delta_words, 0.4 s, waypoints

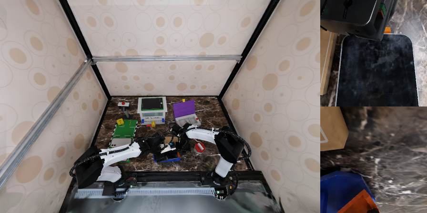R 149 853 276, -6 94 -32, 99 2 -15, 0. L 37 798 264, 56 83 5, 15 -4 -99, 71. Camera 887, 0 76 64, 100 0 0

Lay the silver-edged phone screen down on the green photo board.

R right 4 up 17 away 2 tipaway 1 tipright 2 L right 13 up 31 away 4 tipaway 2 cw 1 tipright 5 close 11
